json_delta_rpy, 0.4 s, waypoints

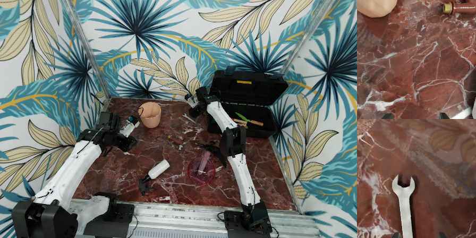R 579 -55 59, 40 33 -86, 71 -70 6, 33. L 275 244 173, 48 -29 -83, -51 -86 1, 41. Camera -101 20 817, 64 1 -77, 6 -100 3

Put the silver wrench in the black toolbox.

{"right": {"position": {"x": -3.2, "y": 8.4, "z": -60.1}, "rotation": {"roll": 2.0, "pitch": 3.2, "yaw": 0.0}, "grip": 0.36}, "left": {"position": {"x": -0.1, "y": -0.2, "z": -0.1}, "rotation": {"roll": -0.1, "pitch": 0.1, "yaw": 0.0}}}
